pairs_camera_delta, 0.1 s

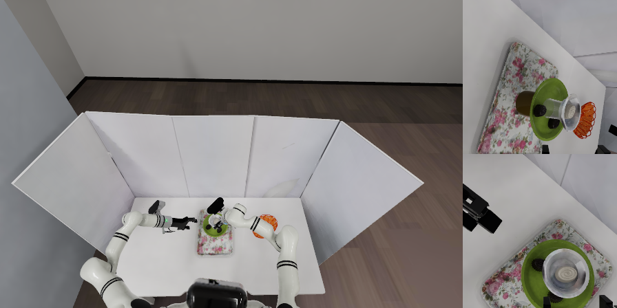R -61 373 1154, -27 39 88, 67 -58 46, 61. L -217 378 1127, 66 31 69, 67 -65 -35, 60. Camera 1339, 3 -67 -74

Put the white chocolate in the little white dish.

R: position x=+28 y=-5 z=-27 rotation rx=+0.2 ry=+0.6 rz=+0.2 grip=+1 | L: position x=+0 y=+0 z=+0 rotation rx=+0.1 ry=+0.0 rz=+0.0 grip=+1
